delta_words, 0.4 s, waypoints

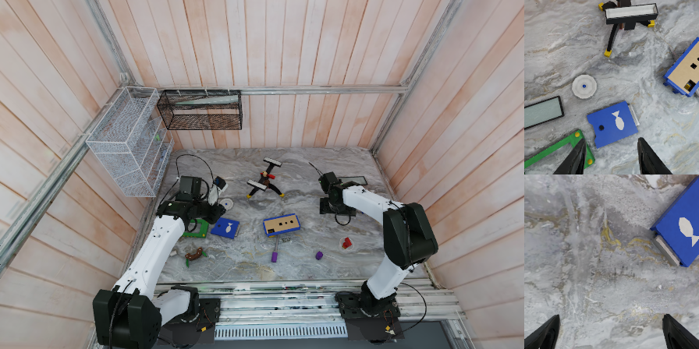R 318 827 470, 31 91 27, 94 -26 -22, 91. L -164 703 412, 34 79 50, 83 0 -56, 47. Camera 880, 0 78 63, 100 0 0

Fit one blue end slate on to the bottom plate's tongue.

R right 50 up 10 away 20 tipaway 14 cw 22 open 1 L right 0 tipaway 0 close 1
